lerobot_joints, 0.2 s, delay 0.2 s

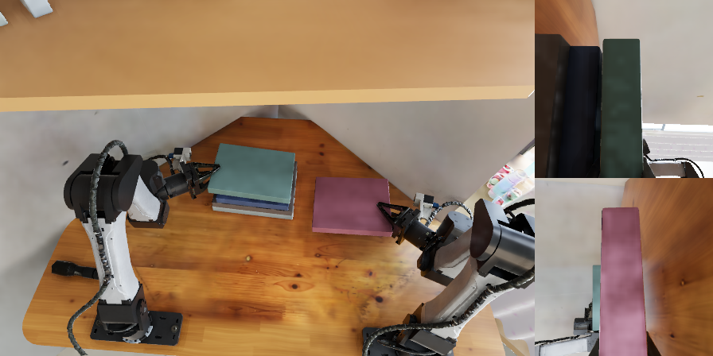R joints -21 109 17 68 -64 64, 325 -273 73, 69 70 -18, -8 -17 -98, 25. L joints 3 123 36 82 61 -86, 397 180 96, 52 -86 -4, 3 -3 100, 25. Camera -102 17 848, 54 2 -84, 7 -100 2
{"right_j1.pos": -20.9, "right_j2.pos": 109.1, "right_j3.pos": 16.8, "right_j4.pos": 67.7, "right_j5.pos": -64.4, "right_j6.pos": 63.8, "right_grip.pos": 27, "left_j1.pos": 2.6, "left_j2.pos": 123.1, "left_j3.pos": 36.2, "left_j4.pos": 81.9, "left_j5.pos": 61.4, "left_j6.pos": -86.0, "left_grip.pos": 27}

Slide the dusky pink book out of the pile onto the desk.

{"right_j1.pos": -21.9, "right_j2.pos": 114.0, "right_j3.pos": 17.7, "right_j4.pos": 71.4, "right_j5.pos": -68.5, "right_j6.pos": 60.3, "right_grip.pos": 12, "left_j1.pos": 2.7, "left_j2.pos": 125.1, "left_j3.pos": 37.0, "left_j4.pos": 83.5, "left_j5.pos": 62.5, "left_j6.pos": -86.9, "left_grip.pos": 12}
